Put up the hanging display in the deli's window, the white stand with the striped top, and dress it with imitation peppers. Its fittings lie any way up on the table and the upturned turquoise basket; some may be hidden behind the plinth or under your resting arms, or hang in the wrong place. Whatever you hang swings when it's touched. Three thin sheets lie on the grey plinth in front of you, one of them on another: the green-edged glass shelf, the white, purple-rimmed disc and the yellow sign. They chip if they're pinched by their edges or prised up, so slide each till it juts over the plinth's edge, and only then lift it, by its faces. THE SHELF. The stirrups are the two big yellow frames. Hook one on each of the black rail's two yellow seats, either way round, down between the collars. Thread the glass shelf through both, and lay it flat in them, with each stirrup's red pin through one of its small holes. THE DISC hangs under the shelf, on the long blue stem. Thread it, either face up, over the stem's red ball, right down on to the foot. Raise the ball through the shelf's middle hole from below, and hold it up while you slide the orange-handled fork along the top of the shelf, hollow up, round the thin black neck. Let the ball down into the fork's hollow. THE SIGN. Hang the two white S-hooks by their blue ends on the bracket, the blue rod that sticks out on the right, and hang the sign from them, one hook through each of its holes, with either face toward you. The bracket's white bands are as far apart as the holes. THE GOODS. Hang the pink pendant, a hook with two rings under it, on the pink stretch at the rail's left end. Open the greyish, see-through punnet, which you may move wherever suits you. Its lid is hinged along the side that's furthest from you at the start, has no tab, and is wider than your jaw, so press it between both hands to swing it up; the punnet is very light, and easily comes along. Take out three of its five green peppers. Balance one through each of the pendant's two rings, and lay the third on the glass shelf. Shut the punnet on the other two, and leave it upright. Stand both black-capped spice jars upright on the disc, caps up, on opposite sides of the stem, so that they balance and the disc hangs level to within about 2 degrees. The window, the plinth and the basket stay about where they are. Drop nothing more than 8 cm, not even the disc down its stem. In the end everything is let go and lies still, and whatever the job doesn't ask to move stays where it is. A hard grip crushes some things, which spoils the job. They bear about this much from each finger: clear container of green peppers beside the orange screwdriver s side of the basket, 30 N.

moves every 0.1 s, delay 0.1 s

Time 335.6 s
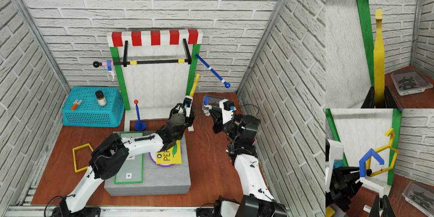C551 R553657375453510588588497548005 L532666394531491595595506469012

R505439524526507510495 L455440497509481491490
R510433526529507510495 L457440498509480491490
R512430531531507511495 L455435498510477492490
R512439521526506509495 L465430495511479492490
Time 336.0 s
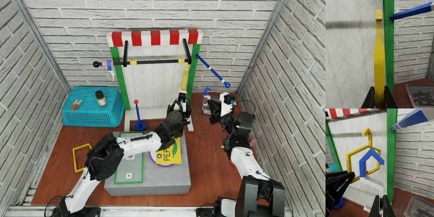C551 R552651384455494589589501545005 L522655394512484598599504488012

R510446507522505505495 L475429492511483491490
R506452497518504502495 L484440489510487493490
R505458497516504501495 L491461490506491496490
R505464497513504500495 L497480492503494500490
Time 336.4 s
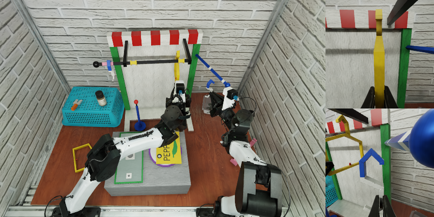C551 R554645389458483589590502543005 L516635393495474596600497505012

R505467498512504500495 L501492494501496502490
R503472497510503500495 L502496494501498502490
R502480497508502500495 L503494494
R501489497504501500495 L502490493502499500490
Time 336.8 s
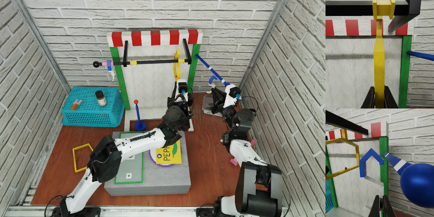C551 R555638389460476588591499541005 L517633391492473596600499508012

R500494498 L502488493503499499490
R499497499 L502488493503499499490
L501491495
L500494497
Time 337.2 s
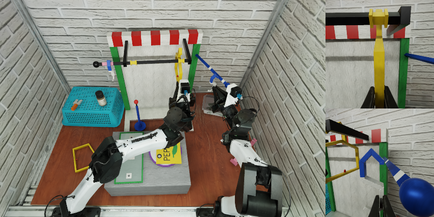C551 R555636388461472588592497540005 L518630389491471595600499509012

R500503500 L498495499
R500503500 L498495500
R500503500 L498496500
R500503500 L498496500
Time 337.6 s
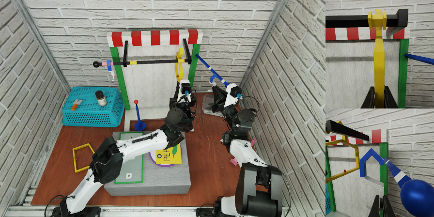C551 R555636388461472588592497540005 L518630388491471595600499510012

R500503500 L499496500
R500503500 L499497500
R500503500 L499497500
R500502500 L499498500
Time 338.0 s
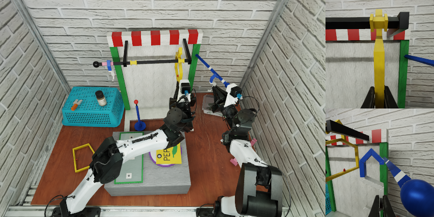C551 R555636388461473588592498540005 L518630388490470595600498510012

hold
hold
hold
hold
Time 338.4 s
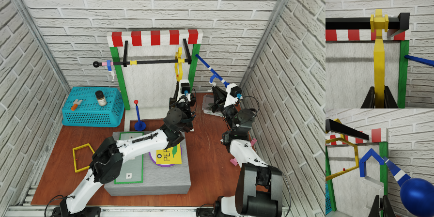C551 R555636388461473588592498540005 L518630388490470595600498510012

R503501501500498500495 L501499494499500500490
R505500502500496499495 L501499487
R510500505500496499495 L501499482
R514499509500496500495 L500500479
R511501509500497500495 L497496482
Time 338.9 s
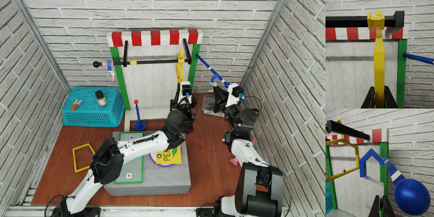C551 R557636388459474587591497542005 L520631386491471595600500509012

R509503508 L493490485
R508502507 L493490484499499497490
R509501508 L494491482499499497490
R510501508 L495491480499499497490
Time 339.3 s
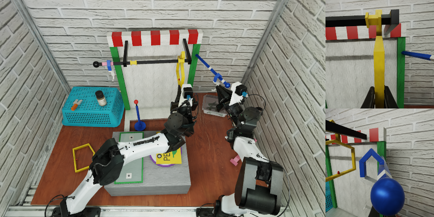C551 R560636390457474587590497544005 L519632385492470595600502509012

R507505506 L497495481499500496490
R505507505 L499499481499500496490
R503508504 L500501482499500497490
R503507504 L501501483499500497490
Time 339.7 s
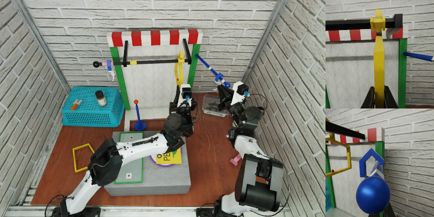C551 R561636391457474586590497544005 L518631383490470595599501510012

R503507504 L501500486
R503507504 L501501487499501497490
R504508504 L502501487498501497490
R504508505 L502501487498501497490
